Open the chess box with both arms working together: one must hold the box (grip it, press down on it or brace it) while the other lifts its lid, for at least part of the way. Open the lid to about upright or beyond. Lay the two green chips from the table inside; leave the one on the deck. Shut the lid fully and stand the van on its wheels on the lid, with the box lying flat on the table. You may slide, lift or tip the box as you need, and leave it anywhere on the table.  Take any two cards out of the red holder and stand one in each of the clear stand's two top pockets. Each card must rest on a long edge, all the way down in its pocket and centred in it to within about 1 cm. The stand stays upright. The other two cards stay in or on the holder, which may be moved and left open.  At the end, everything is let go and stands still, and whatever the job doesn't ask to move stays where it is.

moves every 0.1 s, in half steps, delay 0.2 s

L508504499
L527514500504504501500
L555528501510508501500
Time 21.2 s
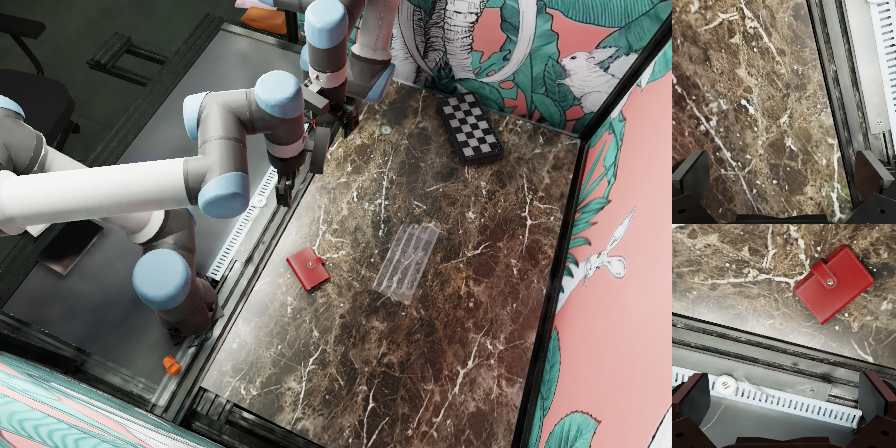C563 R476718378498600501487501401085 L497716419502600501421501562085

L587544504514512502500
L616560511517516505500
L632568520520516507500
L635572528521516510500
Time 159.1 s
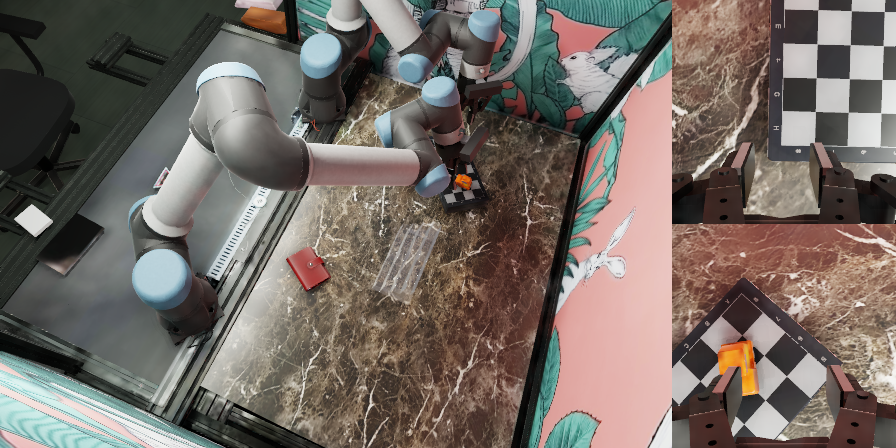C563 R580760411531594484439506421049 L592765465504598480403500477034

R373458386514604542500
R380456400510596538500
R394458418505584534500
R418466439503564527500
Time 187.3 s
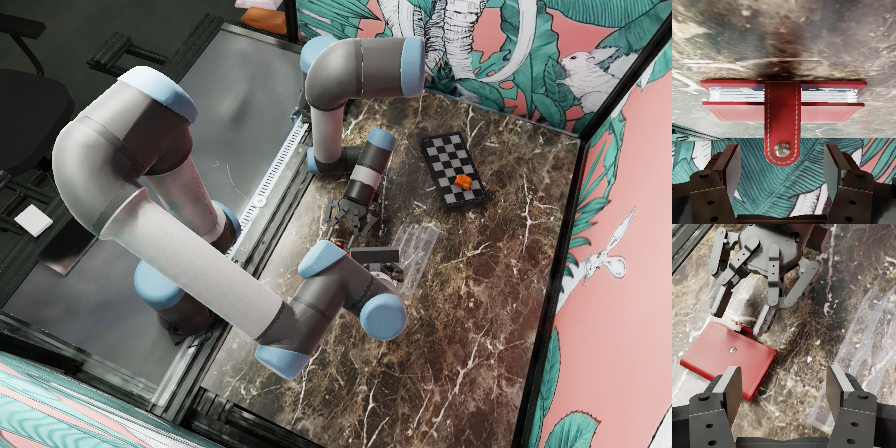C563 R518744346497577564600500505049 L502776372462541417591500458050

L500504500515500492500
L499506502522500490500
L499508502526500488500
L499510504527500487500
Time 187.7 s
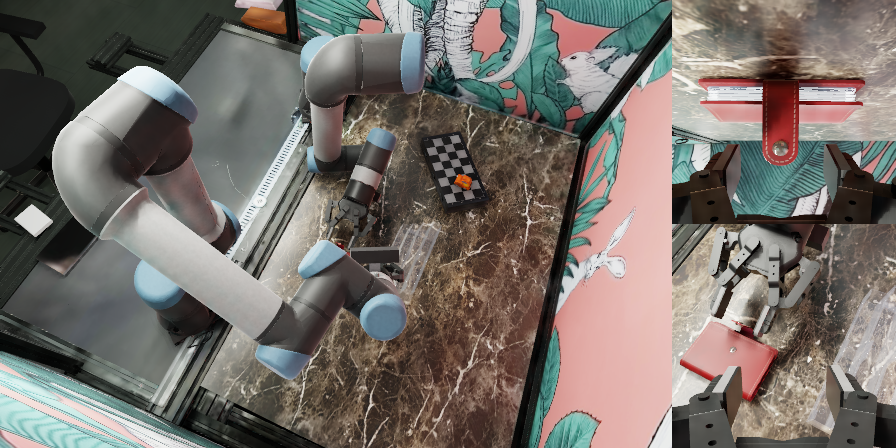C563 R518744346497577564600500505049 L503775372463543418591500459050

L499512504530502487500
L498512506532502485500
L498512506530502487500
L498508506522500490500
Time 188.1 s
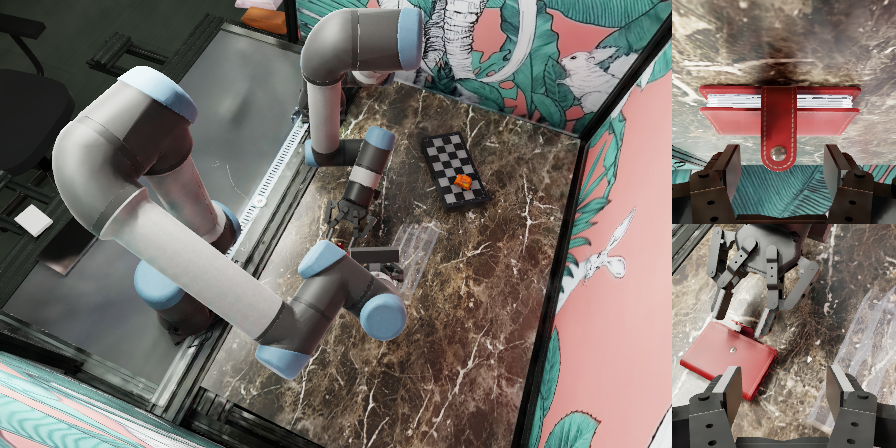C563 R518744346497577564600500505049 L503776372465554423591500459050

L498506506515500492500
L497504503508500497500
L497504503
L497502503
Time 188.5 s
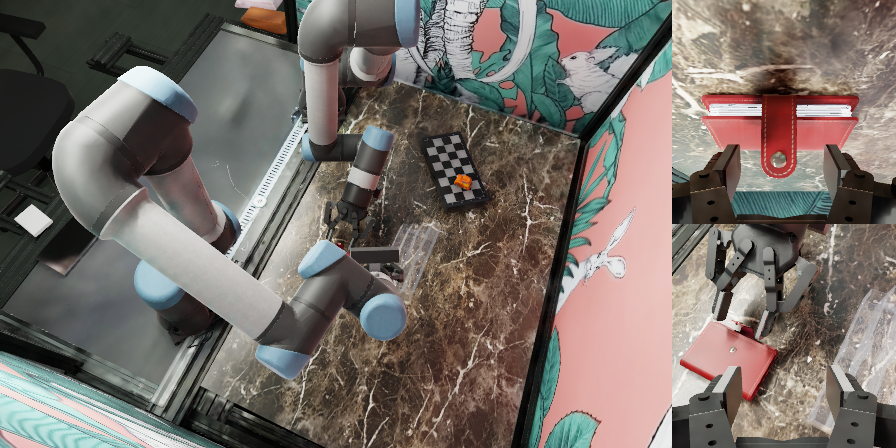C563 R518744346497577564600500505049 L503777372468563429591500458050

L497502503
hold
hold
hold
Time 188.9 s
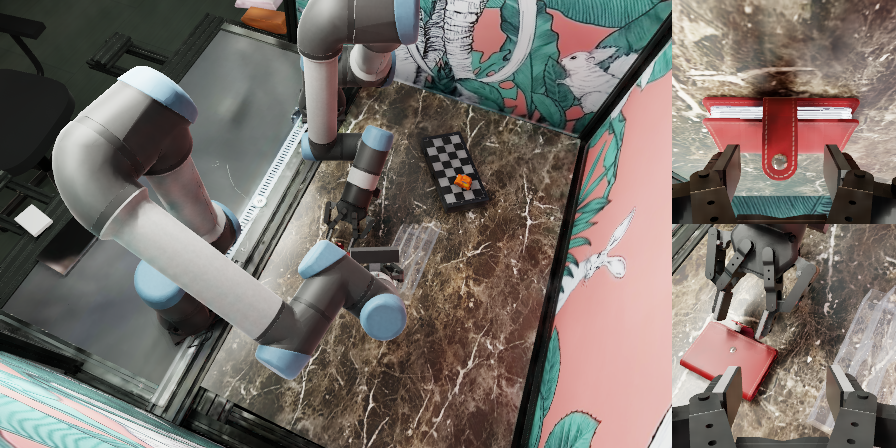C563 R518744346497577564600500505049 L503778372468564430591500458050

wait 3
L503508508510500495500
L508516518519500490500
L513522527527498487500
L511520523526498488500
L510524519534500485500
L507530514540500482500
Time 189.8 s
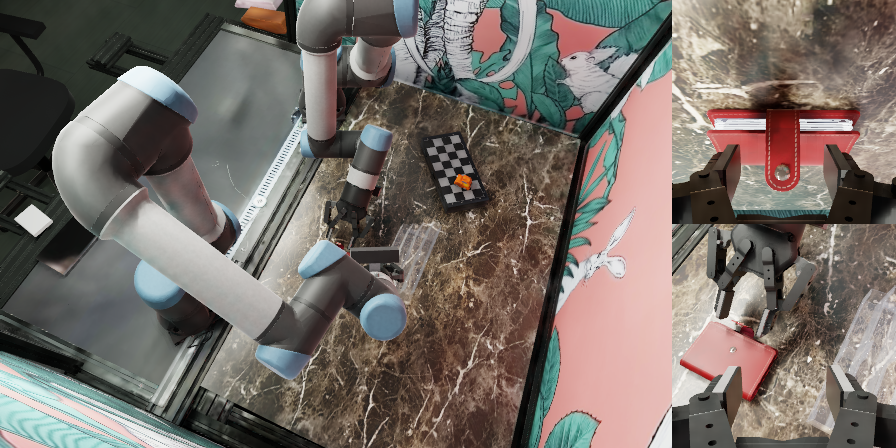C563 R518744346497577564600500505049 L503779374470569434591500458050

L505532510547500480500
L503530505549500477500
L500522500540500482500
L500514497527500487500
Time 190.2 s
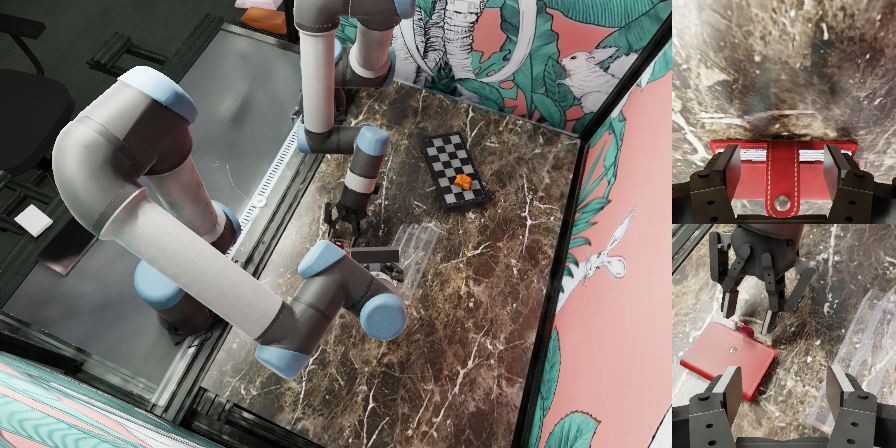C563 R518744346497577564600500505049 L504783376475581446591500459050

L498506490515500492500
L496502486507500495500
L495500485
L495498482
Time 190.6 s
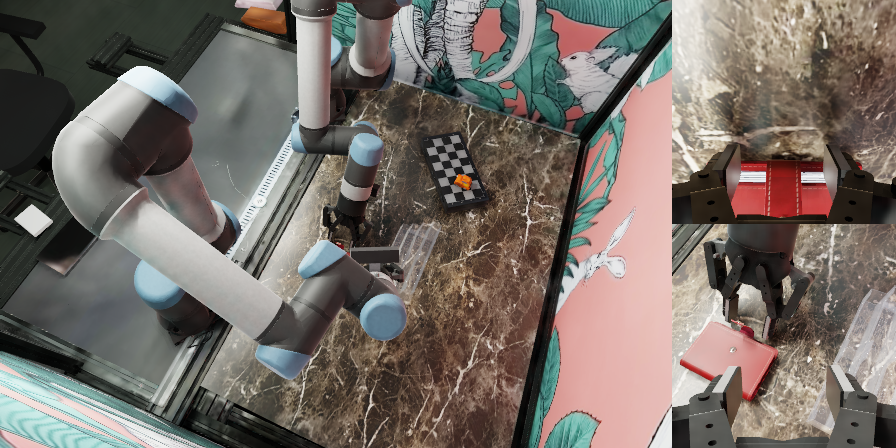C563 R518744346497577564600500505049 L504785376481589458591500459050

L493496483495500503500
L495494485489500506500
L496488486478500510500
L496482486470500513500
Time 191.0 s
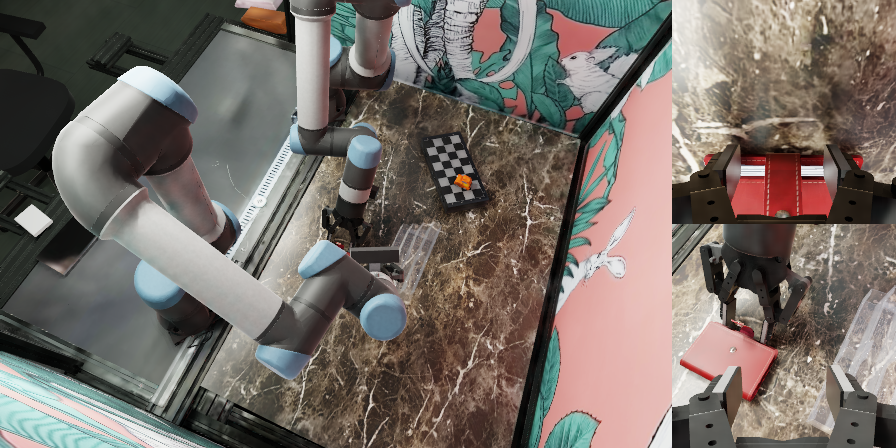C563 R518744346497577564600500505049 L504785375481589458591500459050

L496480489464500517500
L498478490460500518500
L498488490463500518500
L498500493467500516500
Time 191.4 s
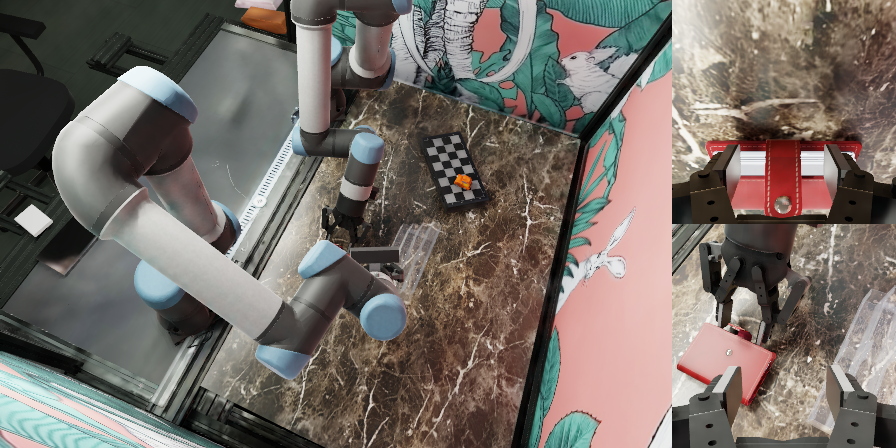C563 R518744346497577564600500505049 L503783373477582448591500458050

L499508492477498511500
L498512490485498508500
L498510490493498505500
L496506489
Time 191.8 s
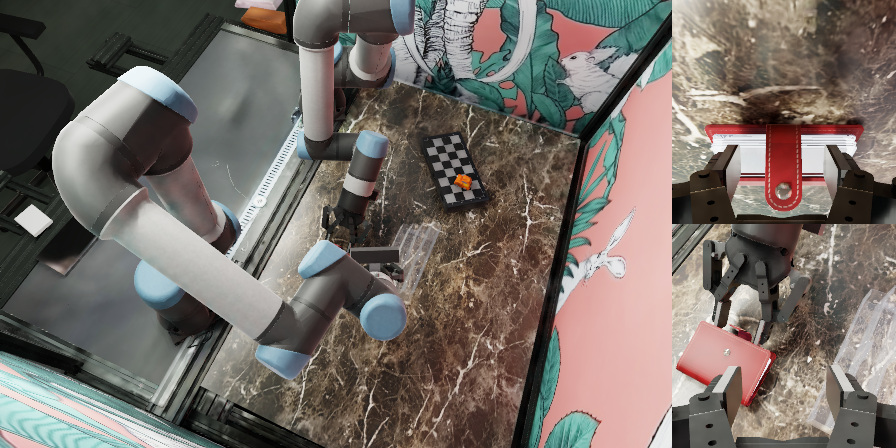C563 R518744346497577564600500505049 L502782372472572437591500458050

L496494483
L493484478
L490476472
L488470468
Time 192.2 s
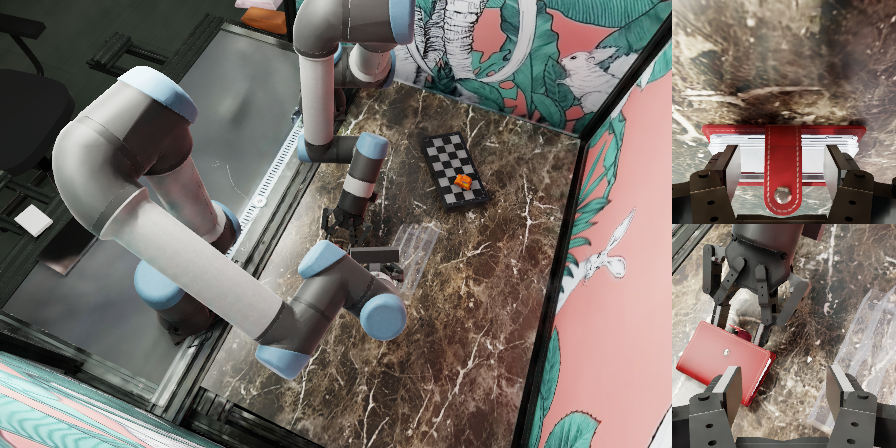C563 R518744346497577564600500505049 L502782370471571436591500459050

L488470468
L485470466503500497500
L485472463507500495500
L485474463510500495500
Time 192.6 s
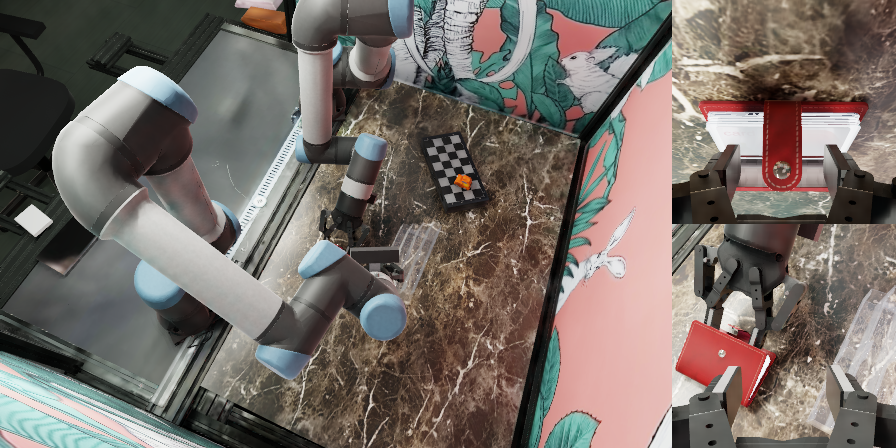C563 R518744346497577564600500505049 L500780367471571436591500459050

L483478459514500493500
L483484456517500493500
L481486454518500492500
L483490456518500492500
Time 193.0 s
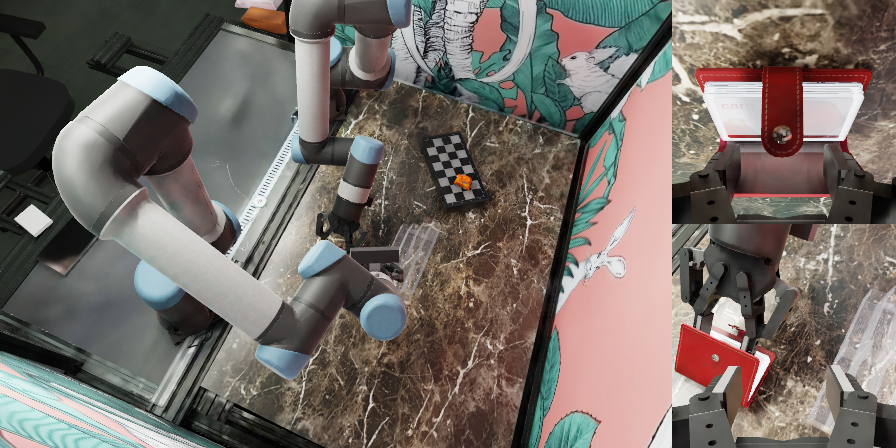C563 R518744346497577564600500505049 L498777363472574439591500459050

L483496456517500493500
L480500456515500492500
L481506454514500493500
L481508454514500493500
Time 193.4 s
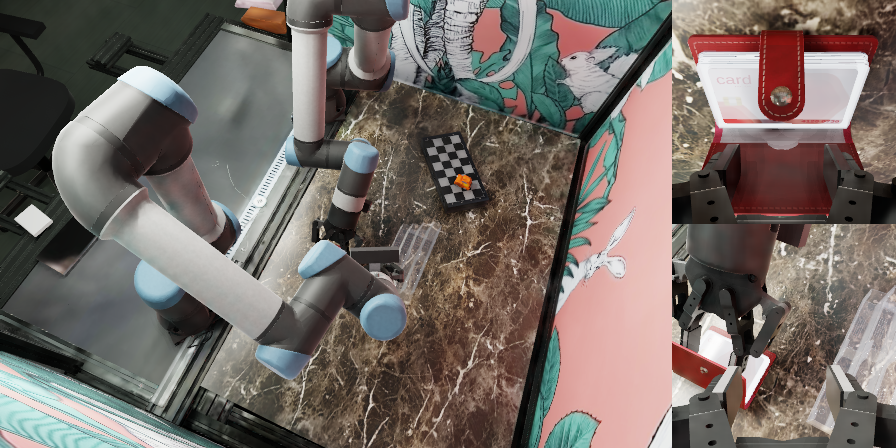C563 R518744346497577564600500505049 L496776359475579445591500459050

L483508461510500495500
L485514463508500497500
L485518463
L485524463
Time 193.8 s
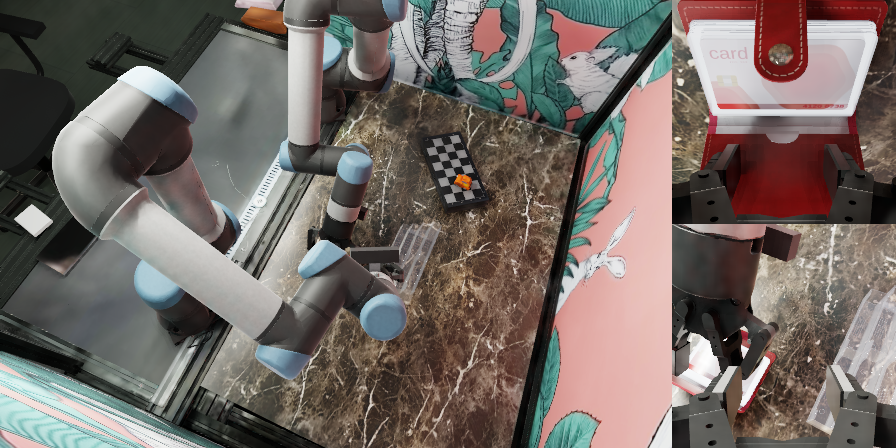C563 R518744346497577564600500505049 L494777354477583449591500458050

L483526461
L483530461
L482530460
L485528463
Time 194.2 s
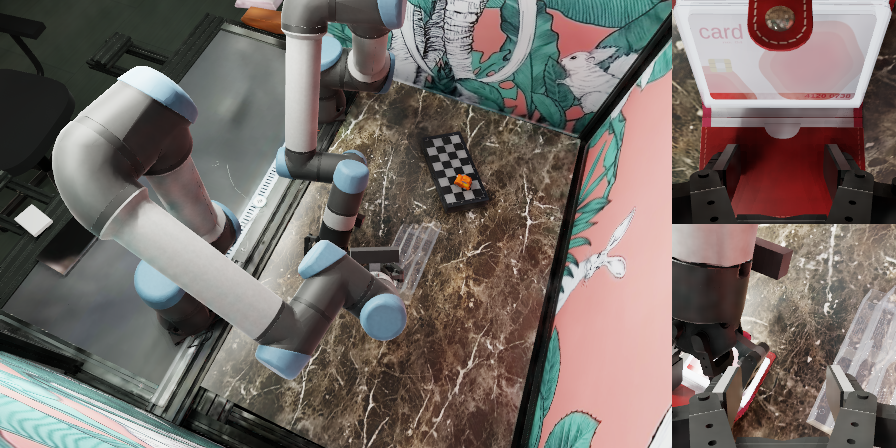C563 R518744346497577564600500505049 L492779350477584450591500458050

L488524471
L491522476
L498508493
L503494505
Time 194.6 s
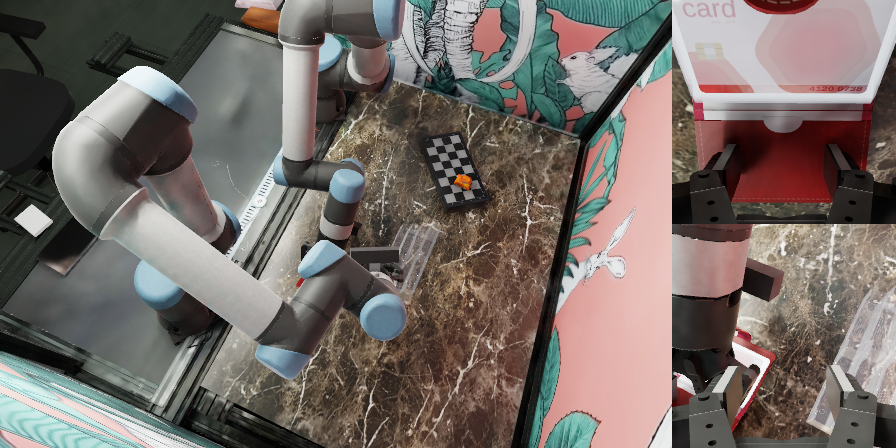C563 R518744346497577564600500505049 L490782346477584451591500458050

L510484516
L511476523
L516480530
L519484536
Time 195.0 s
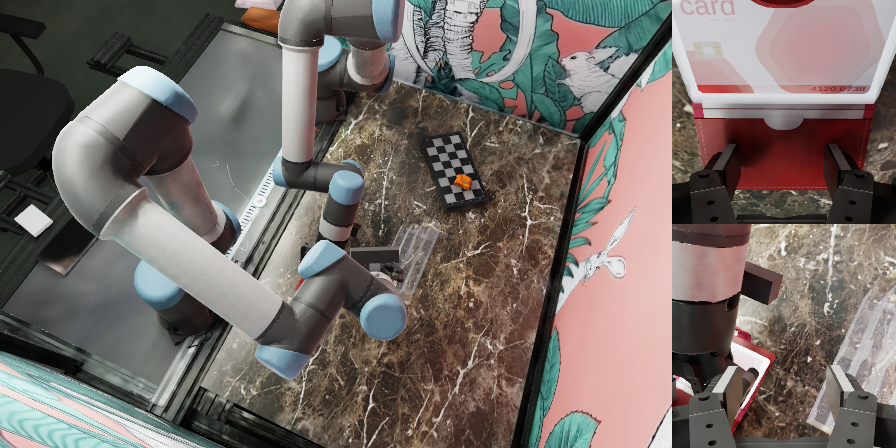C563 R518744346497577564600500505049 L490782346477584450591500458050

L521490540
L523492544
L523494544
L523494541
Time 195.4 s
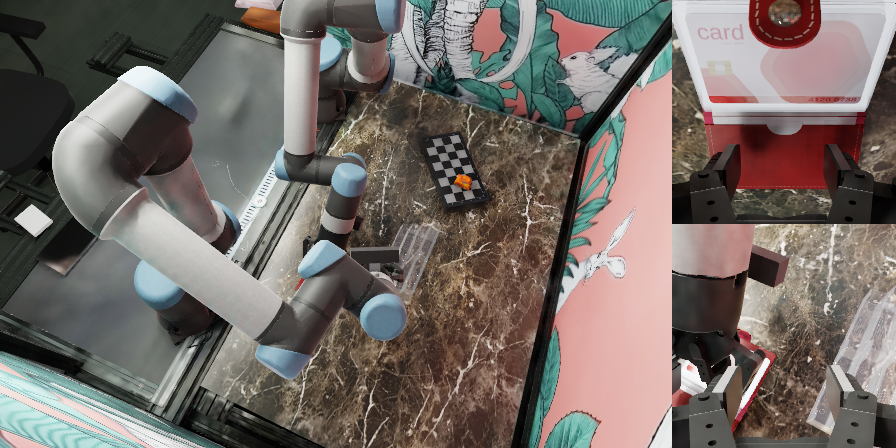C563 R518744346497577564600500505049 L492780350477584451591500458050

L521496537
L519496533
L519496530
L516496527
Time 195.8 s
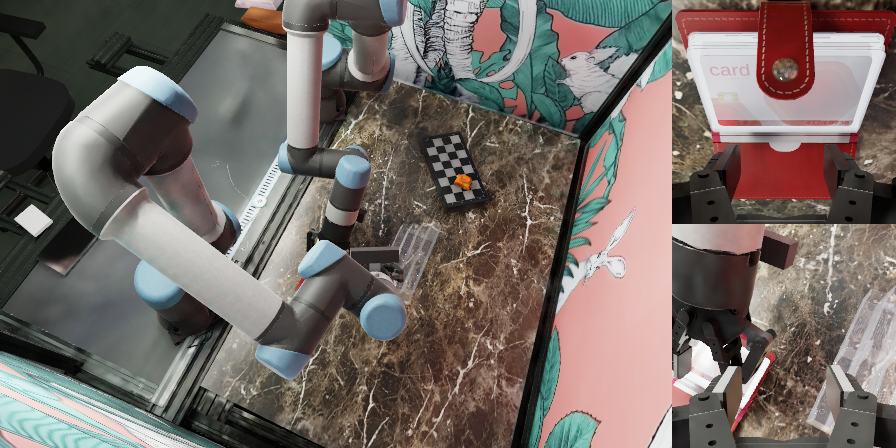C563 R518744346497577564600500505049 L494780355477584451591500458050

L516496524
L514496523
L514496520
L513498519
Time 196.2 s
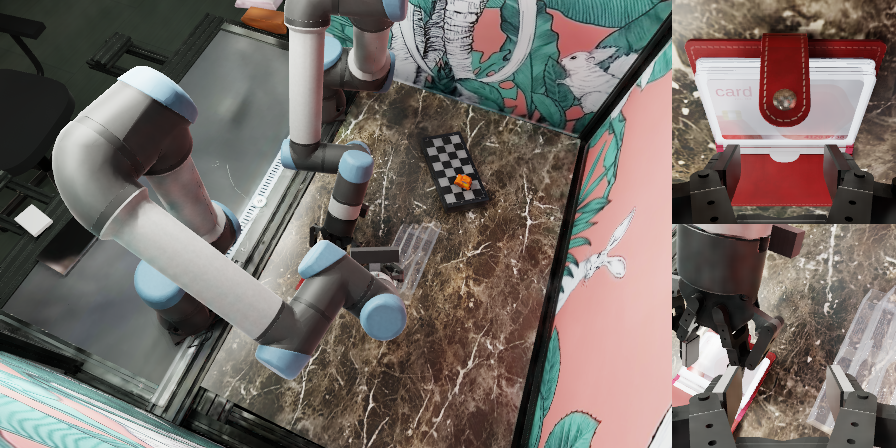C563 R518744346497577564600500505049 L496780358477584451591500458050

L511498518
L511498515
L509498514
L509498514
